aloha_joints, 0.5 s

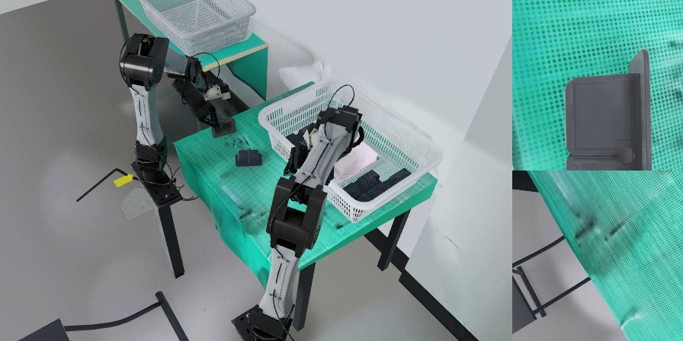R joints 32 108 108 -87 -30 -21, 258 -53 224, -23 45 -86, 75 -49 -45, 63. L joints 40 99 51 -41 33 46, 271 420 39, 38 -40 -84, -19 -92 35, 39. Camera -263 -656 1124, 37 56 -74, 84 -55 0
[0.704, 1.721, 0.897, -0.710, 0.573, 0.805, 0.42, 0.553, 1.881, 1.881, -1.525, -0.523, -0.364, 0.68]

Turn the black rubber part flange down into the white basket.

[0.697, 1.748, 0.904, -0.716, 0.572, 0.791, 0.30, 0.553, 1.881, 1.881, -1.525, -0.523, -0.364, 0.69]
